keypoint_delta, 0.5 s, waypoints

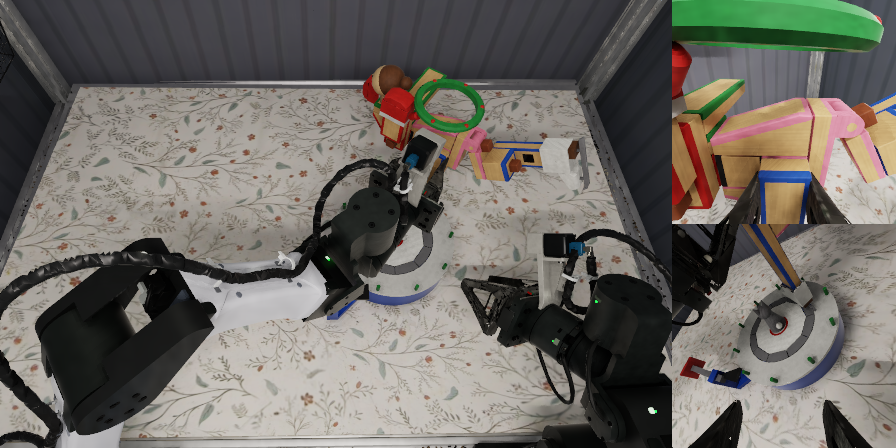R 212 573 226, -53 46 71, 81 51 28, 58. L 144 496 383, 57 -2 82, 82 1 -57, 31. Camera 709, 1 87 49, 100 -2 0

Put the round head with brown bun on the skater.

R500500500497497499504502501 L498489498474499518524500483
